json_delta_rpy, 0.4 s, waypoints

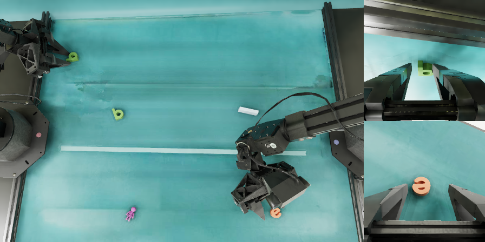R -177 -206 26, -71 -39 -58, -50 87 3, 46. L 239 361 18, 11 -49 -86, 97 22 0, 23. Camera -137 11 692, 27 1 -96, 0 -100 -1

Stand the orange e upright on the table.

{"right": {"position": {"x": -4.0, "y": -10.0, "z": -10.0}, "rotation": {"roll": -1.8, "pitch": -0.6, "yaw": 0.5}, "grip": 0.80}, "left": {"position": {"x": -3.8, "y": -2.7, "z": -4.0}, "rotation": {"roll": 0.3, "pitch": 0.4, "yaw": 0.1}, "grip": 0.40}}
